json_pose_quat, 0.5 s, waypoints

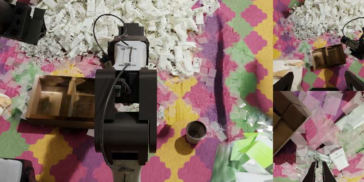R 315 -44 34, 2 0 -100, 86 -52 2, 14. L 273 175 319, 46 0 -89, 1 -100 1, 92. Camera -86 -175 870, 45 13 -88, 28 -96 0
{"right": {"position": [0.315, -0.044, 0.034], "rotation": [0.004, 0.871, 0.492, 0.010], "gripper": 0.014}, "left": {"position": [0.273, 0.175, 0.319], "rotation": [0.002, 0.971, 0.006, 0.237], "gripper": 0.092}}

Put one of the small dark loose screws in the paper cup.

{"right": {"position": [0.318, -0.043, 0.049], "rotation": [0.008, 0.870, 0.491, 0.031], "gripper": 0.000}}
